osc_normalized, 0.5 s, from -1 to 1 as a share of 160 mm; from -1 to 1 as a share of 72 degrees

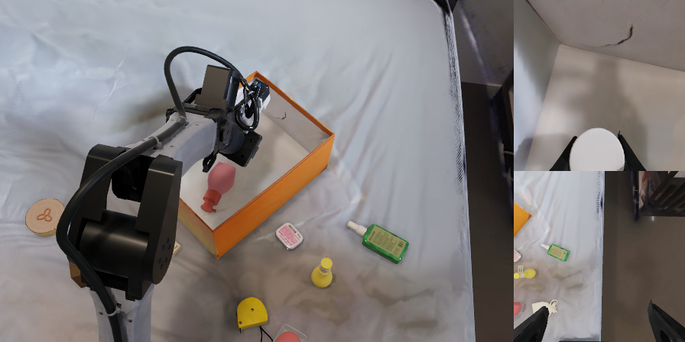R 276 -275 323, 48 0 -88, 2 -100 1, 92. L 502 165 53, 49 -22 -84, -42 -91 -1, 34. Camera -13 50 815, 51 9 -85, 17 -98 0

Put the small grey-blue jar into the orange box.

[0.000, 0.000, 0.000, 0.000, 0.000, 0.000, -1.00, -0.064, -0.017, -0.172, 0.001, 0.027, 0.000, 0.76]
